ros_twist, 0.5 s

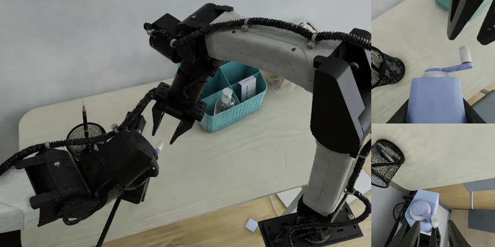R 218 -39 164, -32 48 -82, -54 -80 -26, 35. L 166 37 143, 50 -28 -82, -52 -85 -2, 57. Camera -119 1 739, 52 -13 -85, -23 -97 1

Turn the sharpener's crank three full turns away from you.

right_twist: {linear: {x: 0.070, y: -0.033, z: -0.014}, angular: {x: -0.45, y: -0.33, z: 0.04}}
right_gripper: {position: 0.040}
left_twist: {linear: {x: 0.071, y: -0.060, z: -0.093}, angular: {x: -0.16, y: -0.29, z: 0.13}}
left_gripper: {position: 0.015}
